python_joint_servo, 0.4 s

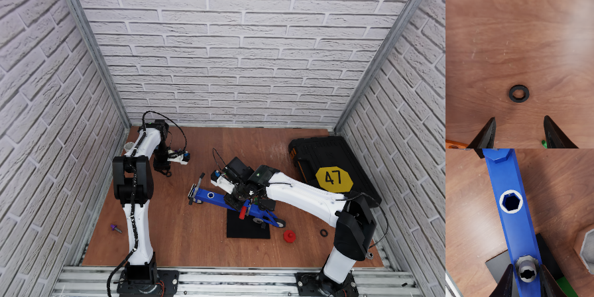R joints 52 102 83 -49 -3 -6, 254 29 128, 19 33 -93, 85 -53 -2, 28. L joints 1 129 111 -71 0 86, 438 315 55, -1 0 -100, -100 -9 1, 50. Camera -115 66 891, 63 -1 -78, 1 -100 2
right.servo_j([0.902, 1.774, 1.455, -0.857, -0.053, -0.105])
right.gripper.move(0.028)
left.servo_j([0.025, 2.254, 1.930, -1.247, -0.005, 1.502])
left.gripper.move(0.050)

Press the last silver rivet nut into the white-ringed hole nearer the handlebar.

right.servo_j([0.898, 1.719, 1.517, -0.970, -0.054, -0.108])
